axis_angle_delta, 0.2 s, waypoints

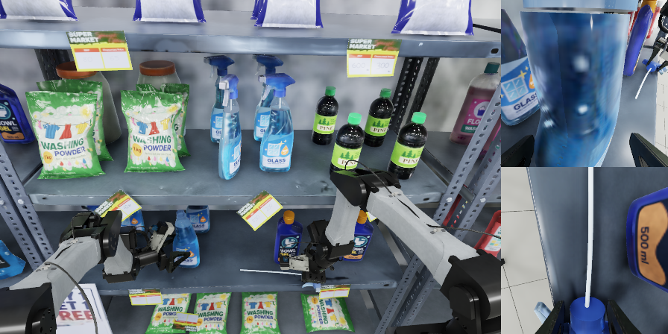R 425 -215 26, 34 20 -92, 94 -15 31, 40. L 510 193 100, 46 -86 -21, -88 -48 3, 90. Camera -200 58 873, 83 -10 -55, -10 -99 3

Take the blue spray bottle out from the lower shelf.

right position: 0.2 -0.1 -0.1; rotation: -0.65 -0.65 -0.39 1.1; gripper: 4.1
left position: 0.7 -0.9 -0.2; rotation: -0.03 0.16 -0.99 0.3; gripper: 9.1
